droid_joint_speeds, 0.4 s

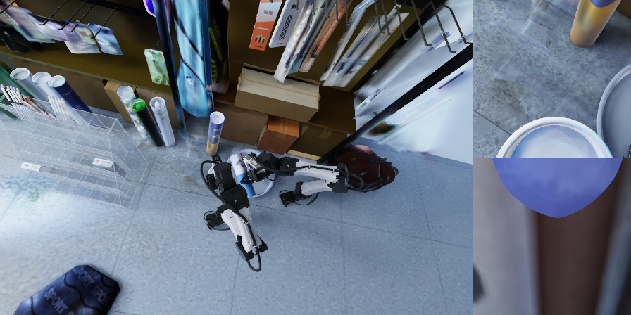R joints 57 73 57 -33 -23 55, 129 96 201, -1 72 -70, 19 -68 -71, 63. L joints 10 46 79 -82 3 3, 167 251 320, 65 6 -76, 10 -100 0, 66. Camera -112 366 1193, 35 -24 -91, -29 -95 14

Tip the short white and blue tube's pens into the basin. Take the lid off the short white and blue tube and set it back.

[0.15, 0.29, -0.08, 0.71, 0.50, -0.34, 0.51, 0.04, 0.04, 0.10, -0.06, 0.02, 0.03, 0.34]
